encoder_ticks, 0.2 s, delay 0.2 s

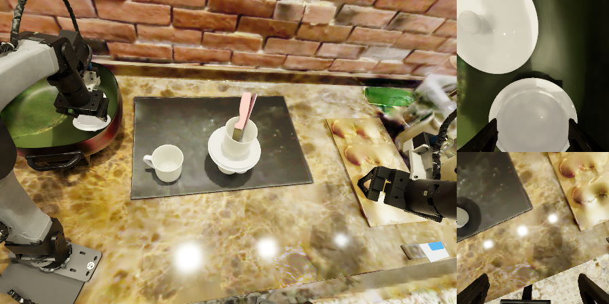R joints -12 78 98 -83 -6 -10, 281 -348 306, 47 2 -88, 1 -100 -2, 93. L joints 13 103 84 -65 0 0, 348 391 113, 10 2 -99, 23 -97 0, 73. Camera 2 -4 710, 53 -2 -85, 25 -95 18
1915,2930,3165,1099,1976,1932,93,2201,3225,3004,1311,2051,2046,73

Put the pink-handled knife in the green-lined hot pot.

1915,2930,3165,1099,1976,1932,93,2201,3218,3046,1269,2051,2046,89
